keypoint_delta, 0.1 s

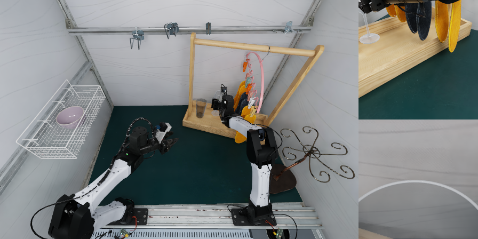R 254 666 759, 0 24 97, 100 -2 0, 71. L -34 615 424, 83 23 51, 53 -2 -85, 45. Camera 866, -1 75 66, 100 1 0

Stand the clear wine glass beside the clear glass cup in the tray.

R501516500509493502494497501 L500500500502500496498500504
